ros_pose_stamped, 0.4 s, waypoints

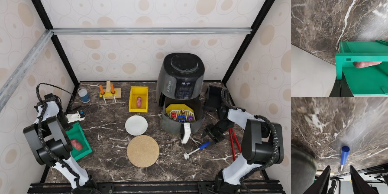R 236 -292 48, -14 34 -93, -88 -48 -4, 46. L 300 476 89, 6 6 -100, -84 -53 -8, 2. Camera -121 58 884, 63 -2 -78, -2 -100 1
right_pose: {position: {x: 0.2362, y: -0.2922, z: 0.0485}, orientation: {x: -0.848, y: 0.497, z: 0.147, w: 0.112}}
right_gripper: {position: 0.0464}
left_pose: {position: {x: 0.2996, y: 0.4764, z: 0.0887}, orientation: {x: -0.875, y: 0.482, z: -0.010, w: 0.039}}
left_gripper: {position: 0.0019}

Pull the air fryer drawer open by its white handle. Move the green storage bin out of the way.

right_pose: {position: {x: 0.2224, y: -0.2884, z: 0.0444}, orientation: {x: -0.837, y: 0.507, z: 0.176, w: 0.108}}
right_gripper: {position: 0.0450}
left_pose: {position: {x: 0.2933, y: 0.4705, z: 0.0662}, orientation: {x: -0.871, y: 0.491, z: -0.010, w: 0.023}}
left_gripper: {position: 0.0000}
